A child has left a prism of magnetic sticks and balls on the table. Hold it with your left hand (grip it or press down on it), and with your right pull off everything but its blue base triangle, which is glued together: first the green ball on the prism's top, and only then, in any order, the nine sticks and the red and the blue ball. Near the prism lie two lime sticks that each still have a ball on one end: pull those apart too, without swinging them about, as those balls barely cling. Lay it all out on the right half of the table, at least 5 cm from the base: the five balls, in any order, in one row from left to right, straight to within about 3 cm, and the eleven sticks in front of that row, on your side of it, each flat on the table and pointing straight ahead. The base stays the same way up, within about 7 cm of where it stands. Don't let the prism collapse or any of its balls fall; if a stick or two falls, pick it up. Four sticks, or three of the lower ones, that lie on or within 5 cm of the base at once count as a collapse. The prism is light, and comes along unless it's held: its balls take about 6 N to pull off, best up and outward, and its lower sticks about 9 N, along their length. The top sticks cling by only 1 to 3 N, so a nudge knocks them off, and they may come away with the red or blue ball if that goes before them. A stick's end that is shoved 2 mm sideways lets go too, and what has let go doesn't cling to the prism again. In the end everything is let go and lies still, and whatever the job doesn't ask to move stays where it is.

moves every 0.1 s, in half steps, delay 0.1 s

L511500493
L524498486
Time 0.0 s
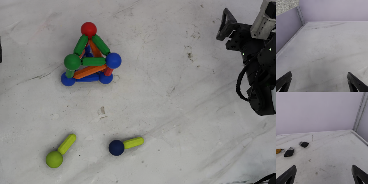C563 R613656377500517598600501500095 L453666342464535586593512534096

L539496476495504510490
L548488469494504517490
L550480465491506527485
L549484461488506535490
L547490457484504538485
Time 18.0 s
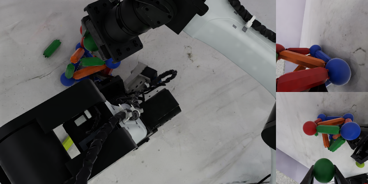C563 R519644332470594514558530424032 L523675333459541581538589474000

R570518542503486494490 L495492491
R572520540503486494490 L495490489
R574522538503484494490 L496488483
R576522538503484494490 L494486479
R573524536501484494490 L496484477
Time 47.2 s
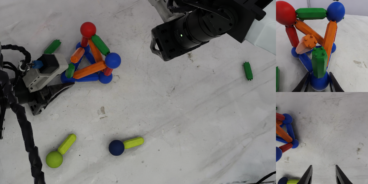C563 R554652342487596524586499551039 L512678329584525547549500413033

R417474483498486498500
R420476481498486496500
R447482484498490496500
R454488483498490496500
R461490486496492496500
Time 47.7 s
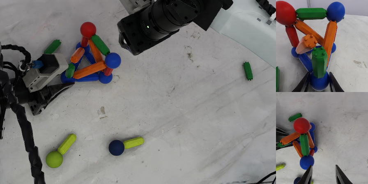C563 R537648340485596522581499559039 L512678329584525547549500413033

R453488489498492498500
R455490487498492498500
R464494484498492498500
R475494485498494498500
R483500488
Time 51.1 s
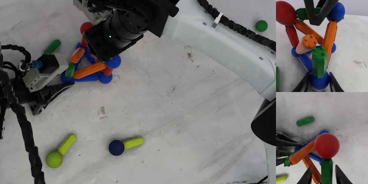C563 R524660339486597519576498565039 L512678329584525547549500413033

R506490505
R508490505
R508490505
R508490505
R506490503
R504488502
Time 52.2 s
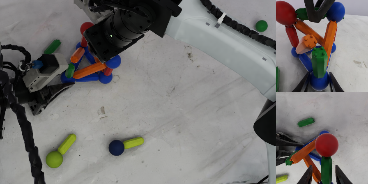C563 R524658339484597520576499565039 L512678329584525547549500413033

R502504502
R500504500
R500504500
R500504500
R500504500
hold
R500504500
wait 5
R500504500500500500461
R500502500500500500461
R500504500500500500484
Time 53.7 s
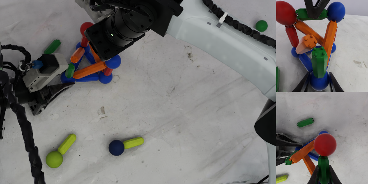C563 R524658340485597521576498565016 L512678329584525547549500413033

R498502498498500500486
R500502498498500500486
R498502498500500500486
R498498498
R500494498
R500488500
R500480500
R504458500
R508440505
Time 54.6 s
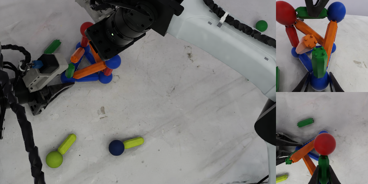C563 R524657340484597521576498565016 L512678329584525547549500413033

R538450506498506500490
R570476506494510495490
R590498502493514493490
R590490502496514498490
R580482505503514506490
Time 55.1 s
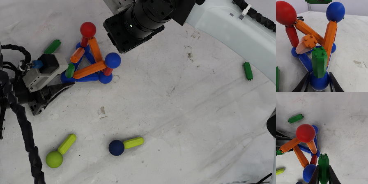C563 R535653342489598519580497560016 L512678329584525547549500413033

R574488506505514509490
R551490508505510509490
R549496511505510509490
R553502512505510509490
R570506508505512507490
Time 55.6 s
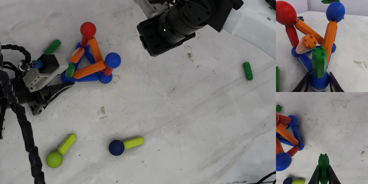C563 R550654342491598520585497552016 L512678329584525547549500413033

R553496510505510509490
R551494512507510509490
R553500512505510509490
R570508508503510506490
R553502508503508506490
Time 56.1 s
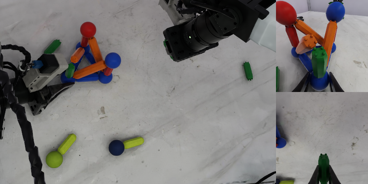C563 R565657343493597521590497543016 L512678329584525547549500413033

R553502510505508507490
R555502510505508507490
R568510507504510504490
R553504508504508504490
R553504510504508504490
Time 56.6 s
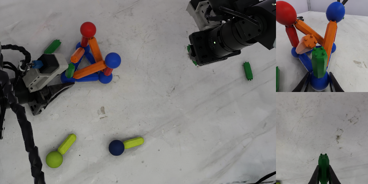C563 R581661344495597522594497534016 L512678329584525547549500413033

R557506508504508504490
R572512508504510504490
R556506506504508504490
R553506508504506504490
R555506510506506505490
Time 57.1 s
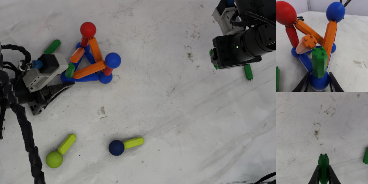C563 R595664345497597522597497525016 L512678329584525547549500413033

R566512507504506504490
R576514508504510504490
R573516510504510504490
R553512510504506504490
R547518509504504504490
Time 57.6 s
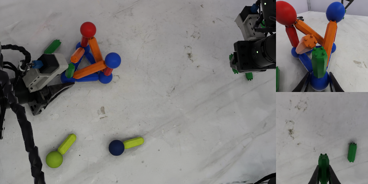C563 R611668346499597522599497515016 L512678329584525547549500413033

R541520511506504503490
R532522505
R519526506504502502490
R505528509
R501532508
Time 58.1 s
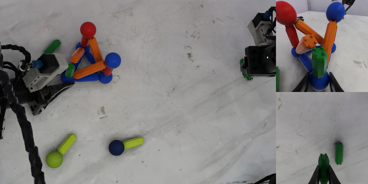C563 R619672346500597524599497511016 L512678329584525547549500413033

R499528506
R497528506
R496526504
R494528503
R494528501
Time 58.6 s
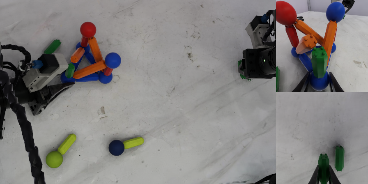C563 R620676347500597526599497511016 L512678329584525547549500413033

R494528501
R494528501
R494524499
R494520499
R494514499
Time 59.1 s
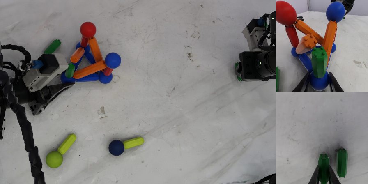C563 R620679347500597526599497511016 L512678329584525547549500413033

R494512499
R494512497
R494512497
R494512495
R496506498
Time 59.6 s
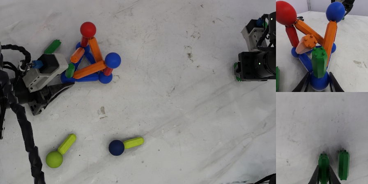C563 R620680347499597525599498511016 L512678329584525547549500413033

hold
hold
hold
R500500500500502502515
R500500500500502500515
R500500500500502500513
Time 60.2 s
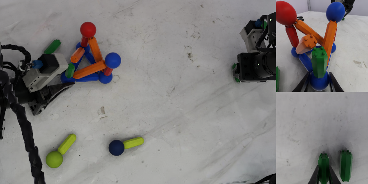C563 R619681347498597525599499512023 L512678329584525547549500413033

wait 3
R502490500
R502482500
R502460500
R502438502
R480424502504496500500
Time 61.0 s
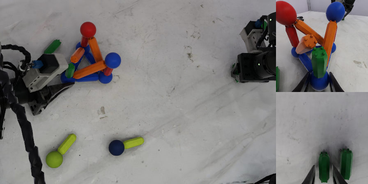C563 R619680346498597523599499511029 L512678329584525547549500413033

R458420493506492503500
R435432483504480502500
R418446475504470504500
R422456477504470504500
R422458479507466507508
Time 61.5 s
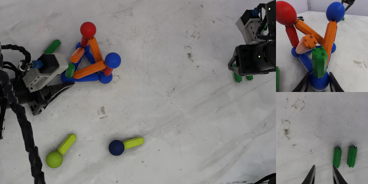C563 R610670346495597525598500521029 L512678329584525547549500413033

R417454483509464507508
R421452485511464507500
R417450487511462507500
R415450487511460507500
R419452487511462507500
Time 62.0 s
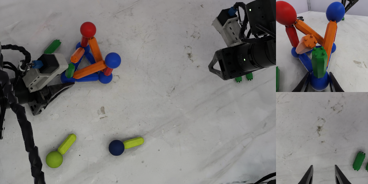C563 R595667342486596525591502542037 L512678329584525547549500413033

R417452485511460509508
R417452483511460509508
R421454485509462509500
R415454485509460509500
R413458483509460507500
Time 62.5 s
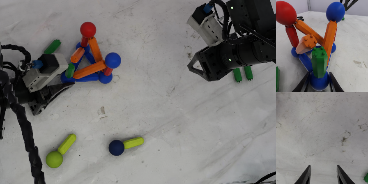C563 R579661339476594525578503562044 L512678329584525547549500413033

R418466481507462507500
R416468479505460507507
R416466481505460507507
R419466483507460507500
R416464479507460507505
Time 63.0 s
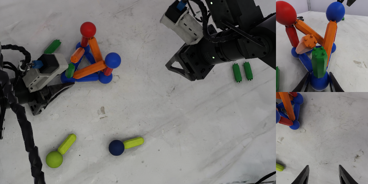C563 R563656337467592522561503579051 L512678329584525547549500413033

R416464477507458507505
R418466479505460507500
R422470479505462507500
R432474480505464507500
R438478479504468504500
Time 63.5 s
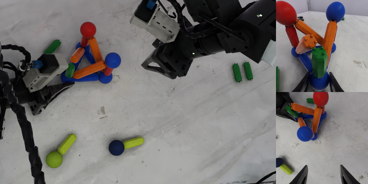C563 R548651334460590517542501591055 L512678329584525547549500413033

R446478480504472504500
R456478483504476504500
R465486486502482504500
R471492489502486504500
R473498491502490504500
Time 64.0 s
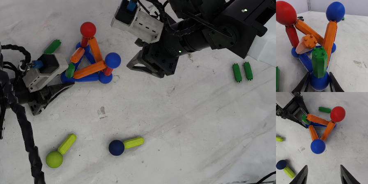C563 R540650332457589513530500595055 L512678329584525547549500413033

R473498491502490504500
R470496495503490506500
R468494497503492506500
R470490499503492506500
R474486499503492506500
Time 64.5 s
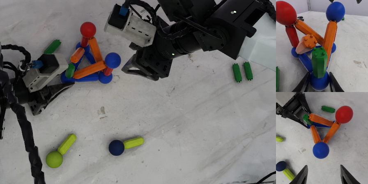C563 R538653331458590511528501596055 L512678329584525547549500413033

R478482500503494508500
R482480498503494508500
R482482498503494506500
R484482498503494506500
R484482498503496506500
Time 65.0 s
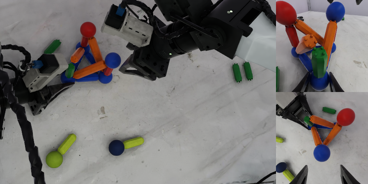C563 R536653331457589511526501596055 L512678329584525547549500413033

R490490499504496504500
R494494499
R498496500
hold
hold
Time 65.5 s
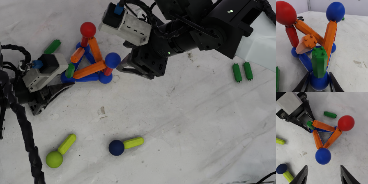C563 R535652331454588511524500597055 L512678329584525547549500413033

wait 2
R496506502
R490514501
R486522502
R486528502
R489532505
R493534505
R496534504498504498500
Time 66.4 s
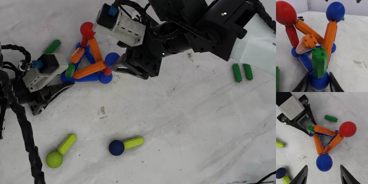C563 R532653332453587512523499597055 L512678329584525547549500413033

R496530504
R498534502
R498536502496504496500
R502536500497504494500
R504534500495504493500
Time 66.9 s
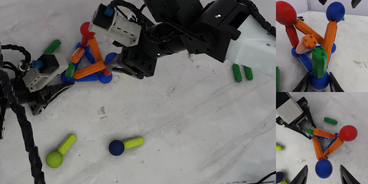C563 R530654332451586513522498597055 L512678329584525547549500413033

R506528499497504494500
R508526499497504494500
R508526499497506494500
R508526499497506494500
R508524501497504494500
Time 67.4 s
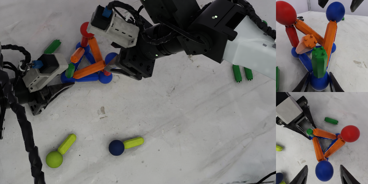C563 R529655332452587512523499597055 L512678329584525547549500413033

R508518503498504496500
R506508503
R504502502
R502496502
R500494502
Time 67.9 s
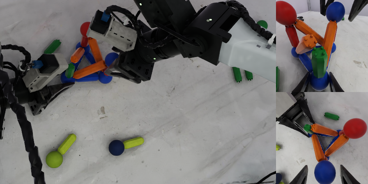C563 R530658332454588512524500597055 L512678329584525547549500413033

R500496502
R500496502
R500496500
R500496500
R500496500
hold
hold
R500496500
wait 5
R500496500500500500460
R500496500500500500460
R500498500500500500464
R500496500500500500469
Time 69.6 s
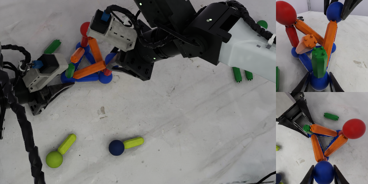C563 R530658332454588512525499597033 L512678329584525547549500413033

R500496500500500500469
R500498500500500500469
R502494498
R506492499
R508488497
R513486495
R515482494
R519478490
R525468493
R529458495 L498502502
R536442502 L496502504
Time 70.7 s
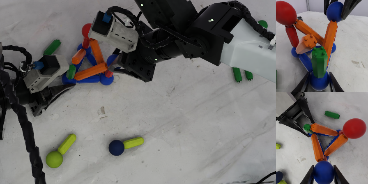C563 R532658331455589511524500597033 L513678328585525546547499412033

R541426511 L493502505
R533430514504500504490 L493502507
R517440512505498509490 L493502507
R504472498502494504490 L493502507
R501498490498494500490 L493502507
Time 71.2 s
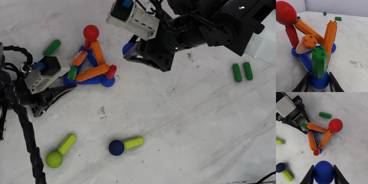C563 R537648334454588514527498596033 L513678327586525545546498411033

R501504492496494500490 L493502507
R499502494 L493502507
R498500496 L493502507
L493502507
L493502507
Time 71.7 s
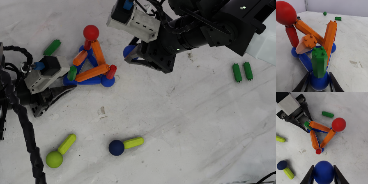C563 R537649332454588512524500597033 L513678327586525545546498411033

L493502507
L493502507
L493502507
L493502507
R500504500 L493502507
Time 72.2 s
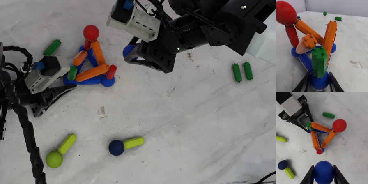C563 R537648332453588511524500597033 L513678327586525545546498411033

R500504500 L493502507
R500504500 L493502507
R500504500 L493502507
R500504500 L493502507
R500504502 L493502507
R500504502 L493502507
L493502507
L493502507
L493502507
L493502507
L493502507
L493502507
L493502507
R515498508 L493502507
R528494517 L493502507
R551500530500504500490 L493502507
R571506536500508500490 L493502507
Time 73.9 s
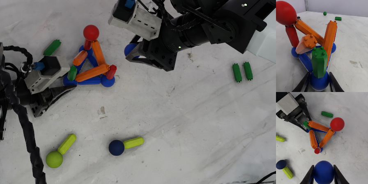C563 R539648334454588512524500597033 L513678327586525545546498411033

R567510527498508498490 L493502507
R568508523500506500490 L493502507
R565500527502506502490 L493502507
R571502530502508504490 L493502507
R552496520504506504490 L493502507
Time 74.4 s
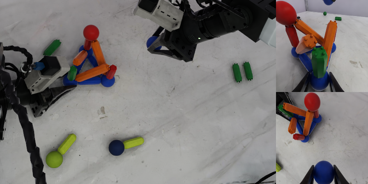C563 R553653343457589513533501595033 L513678327586525545546498411033

R552496520504504504490 L493502507
R554496524506504505490 L493502507
R565500531504506504490 L493502507
R552496522504506502490 L493502507
R550498522504506502490 L493502507
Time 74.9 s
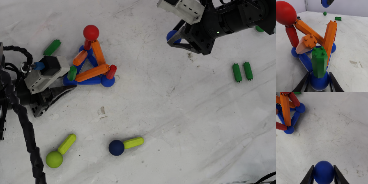C563 R565656351458589517540501592033 L513678327586525545546498411033

R552504522502504502490 L493502507
R565510529502508502490 L493502507
R554510522500506502490 L493502507
R552516520500506502490 L493502507
R552522522498504502490 L493502507
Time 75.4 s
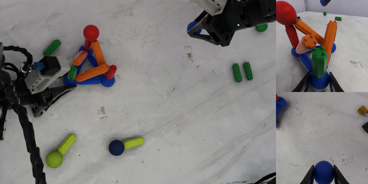C563 R577656358459589522547499588033 L513678327586525545546498411033

R561530529496506502490 L493502507
R550528520496506500490 L493502507
R548522523496506500490 L493502507
R549516527500506502490 L493502507
R560518539500508502490 L493502507
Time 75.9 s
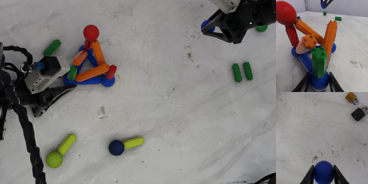C563 R588660364461589523552500585033 L513678327586525545546498411033

R549514529500506502490 L493502507
R549512531500506502490 L493502507
R549510531500504502490 L493502507
R558512539500506502490 L493502507
R548512525498506502490 L493502507
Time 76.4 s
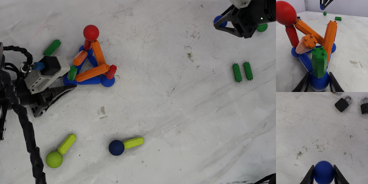C563 R600663372463589526558500582033 L513678327586525545546498411033

R548516521496506502490 L493502507
R548518523496506502490 L493502507
R557522532496508502490 L493502507
R546520519496506502490 L493502507
R537530512494506501490 L493502507
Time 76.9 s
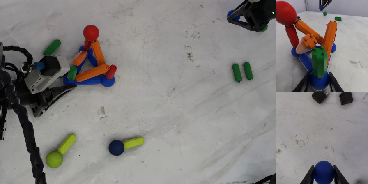C563 R612666380466589530564499577033 L513678327586525545546498411033

R525534507496504502490 L493502507
R521538510496504502490 L493502507
R519536510498504502490 L493502507
R515532506 L493502507
R508526503 L493502507
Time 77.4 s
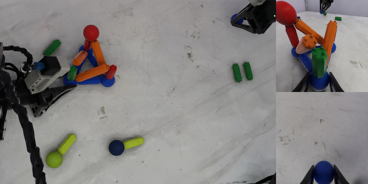C563 R617673382467590529567501574033 L513678327586525545546498411033

R502526498 L493502507
R499532492 L493502507
R497536488494500503490 L493502507
R498536486494500503490 L493502507
R498534486 L493502507
